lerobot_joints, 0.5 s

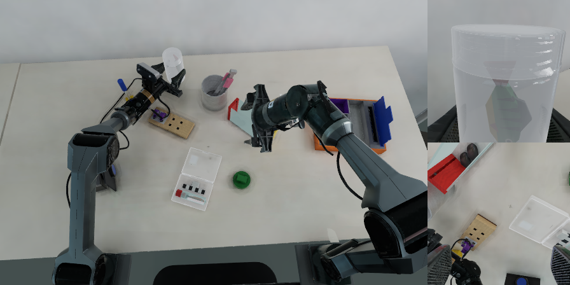R joints 21 95 -74 21 55 98, 334 -106 198, 22 39 -89, -97 -3 -25, 85. L joints -1 157 -102 40 -54 -26, 624 104 70, 78 -63 -2, -63 -78 -1, 63. Camera 10 -5 860, 39 -1 -92, -5 -100 -1
{"right_j1.pos": 21.4, "right_j2.pos": 94.7, "right_j3.pos": -74.1, "right_j4.pos": 20.8, "right_j5.pos": 55.3, "right_j6.pos": 97.9, "right_grip.pos": 86, "left_j1.pos": -1.2, "left_j2.pos": 157.2, "left_j3.pos": -102.0, "left_j4.pos": 39.8, "left_j5.pos": -53.9, "left_j6.pos": -26.3, "left_grip.pos": 63}

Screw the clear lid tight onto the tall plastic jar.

{"right_j1.pos": 21.4, "right_j2.pos": 94.7, "right_j3.pos": -74.1, "right_j4.pos": 20.8, "right_j5.pos": 55.3, "right_j6.pos": 97.9, "right_grip.pos": 87, "left_j1.pos": -1.1, "left_j2.pos": 160.1, "left_j3.pos": -104.8, "left_j4.pos": 38.9, "left_j5.pos": -54.9, "left_j6.pos": -26.4, "left_grip.pos": 23}
